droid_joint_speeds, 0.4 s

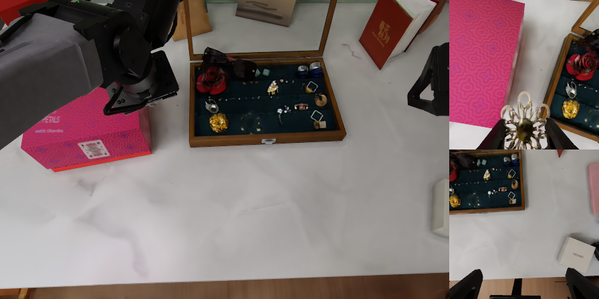R joints -13 77 98 -84 -5 -12, 275 -272 305, 44 0 -90, 0 -100 0, 92. L joints -21 96 81 -49 -18 -42, 397 141 169, 50 16 -85, 41 -91 7, 44. Camera 56 -2 559, 49 1 -87, 1 -100 0

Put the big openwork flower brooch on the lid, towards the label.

[0.00, 0.00, 0.00, 0.00, 0.00, 0.00, 0.00, 0.30, -0.11, -0.08, -0.08, 0.07, 0.07, 0.55]
